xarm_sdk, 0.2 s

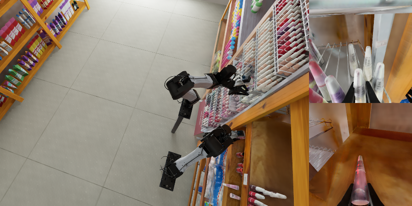R 370 97 15, 90 27 -33, 29 -96 2, 22. L 297 307 230, 97 -17 -14, -18 -98 -4, 17. Camera -101 -240 1019, -12 37 -92, 95 30 0
right.set_servo_cartesian([369.7, 96.9, 14.8, 177.2, -70.8, 19.8])
right.set_gripper_position(199)
left.set_servo_cartesian([297.4, 307.1, 229.8, -164.1, -81.5, -26.1])
left.set_gripper_position(154)

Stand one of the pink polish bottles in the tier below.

right.set_servo_cartesian([363.9, 95.4, 20.1, 177.3, -70.4, 19.9])
right.set_gripper_position(0)
left.set_servo_cartesian([296.3, 307.7, 225.8, -173.1, -80.5, -16.7])
left.set_gripper_position(0)
